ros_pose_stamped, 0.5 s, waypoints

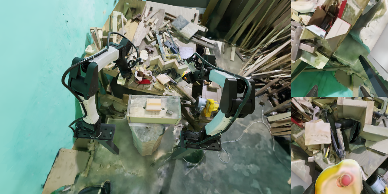R 393 -213 203, 45 42 -79, 63 -77 -5, 55. L 361 160 220, 13 -17 -98, -90 -43 -4, 50. Camera -199 13 1020, 45 3 -89, 9 -100 2
right_pose: {position: {x: 0.3927, y: -0.2134, z: 0.2030}, orientation: {x: -0.894, y: -0.308, z: -0.297, w: 0.133}}
right_gripper: {position: 0.0549}
left_pose: {position: {x: 0.3607, y: 0.1600, z: 0.2204}, orientation: {x: 0.839, y: -0.534, z: 0.101, w: 0.039}}
left_gripper: {position: 0.0503}

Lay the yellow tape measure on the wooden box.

right_pose: {position: {x: 0.2459, y: -0.1429, z: 0.2039}, orientation: {x: -0.944, y: -0.039, z: -0.325, w: 0.036}}
right_gripper: {position: 0.0488}
left_pose: {position: {x: 0.4891, y: 0.2913, z: 0.2126}, orientation: {x: 0.897, y: -0.394, z: 0.183, w: 0.082}}
left_gripper: {position: 0.0498}
